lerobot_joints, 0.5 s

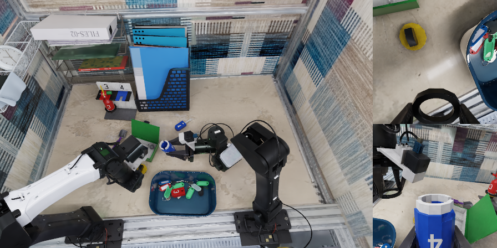R joints 33 110 33 78 -57 -6, 253 24 137, 0 100 0, 99 0 12, 40. L joints -46 67 51 -66 0 -14, 140 160 110, 8 -11 -99, -54 -84 5, 53. Camera -148 -19 889, 56 -3 -83, -6 -100 0
{"right_j1.pos": 32.5, "right_j2.pos": 110.0, "right_j3.pos": 33.3, "right_j4.pos": 78.0, "right_j5.pos": -56.9, "right_j6.pos": -6.2, "right_grip.pos": 43, "left_j1.pos": -46.2, "left_j2.pos": 66.7, "left_j3.pos": 51.3, "left_j4.pos": -66.5, "left_j5.pos": -0.4, "left_j6.pos": -13.6, "left_grip.pos": 57}

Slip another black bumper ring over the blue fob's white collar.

{"right_j1.pos": 32.5, "right_j2.pos": 110.0, "right_j3.pos": 33.3, "right_j4.pos": 78.0, "right_j5.pos": -56.9, "right_j6.pos": -6.2, "right_grip.pos": 0, "left_j1.pos": -42.4, "left_j2.pos": 80.9, "left_j3.pos": 80.9, "left_j4.pos": -69.1, "left_j5.pos": 6.5, "left_j6.pos": -25.5, "left_grip.pos": 14}
